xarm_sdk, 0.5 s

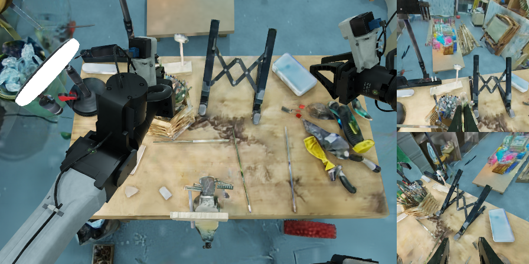R 404 -250 255, 67 55 -50, 53 -82 -19, 36. L 413 68 260, 87 -31 -38, -29 -95 11, 5. Camera 65 22 816, 37 -3 -93, -8 -100 0
right.set_servo_cartesian([404.4, -250.0, 254.7, -159.0, -57.4, 14.9])
right.set_gripper_position(329)
left.set_servo_cartesian([413.0, 67.7, 259.9, 163.9, -66.6, -2.1])
left.set_gripper_position(43)

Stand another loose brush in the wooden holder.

right.set_servo_cartesian([404.4, -250.0, 254.6, -159.0, -57.4, 14.8])
right.set_gripper_position(333)
left.set_servo_cartesian([405.4, 71.2, 258.9, 159.5, -67.1, 11.0])
left.set_gripper_position(0)
